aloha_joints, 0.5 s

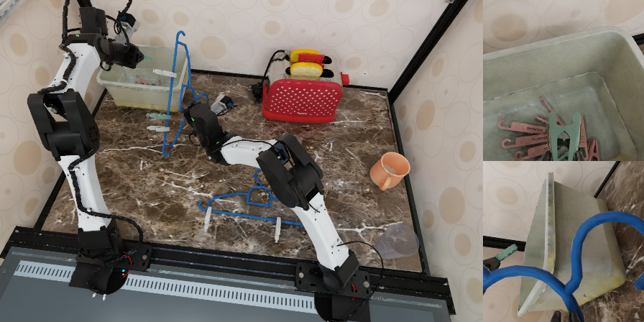R joints 52 135 92 29 22 79, 460 161 139, 86 47 -21, -5 -33 -94, 6. L joints 12 126 119 -39 23 19, 586 355 204, 71 -26 -66, -31 -95 4, 15. Camera -148 -47 837, 51 3 -86, 11 -99 3
[0.211, 2.197, 2.084, -0.688, 0.394, 0.331, 0.16, 0.905, 2.348, 1.612, 0.507, 0.379, 1.371, 0.07]

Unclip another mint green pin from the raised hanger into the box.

[0.205, 2.195, 2.086, -0.675, 0.377, 0.340, 0.00, 0.905, 2.348, 1.612, 0.507, 0.379, 1.371, 0.00]
